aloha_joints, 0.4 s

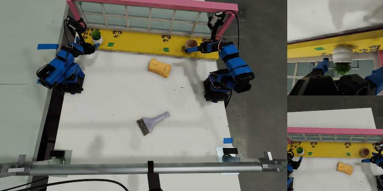R joints 74 -55 58 48 93, 181 -251 101, 59 21 -78, 32 -95 -1, 95. L joints -66 -74 85 25 93, 177 250 80, 73 -34 -59, 41 91 -1, 86. Camera -279 -3 668, 33 0 -94, 6 -100 2
[-1.160, -1.297, 1.484, 0.441, 1.615, 0.76, 1.297, -0.957, 1.021, 0.831, 1.617, 0.84]

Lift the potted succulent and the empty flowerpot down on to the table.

[-1.161, -1.115, 1.467, 0.265, 1.613, 0.76, 1.296, -0.889, 1.029, 0.748, 1.615, 0.82]
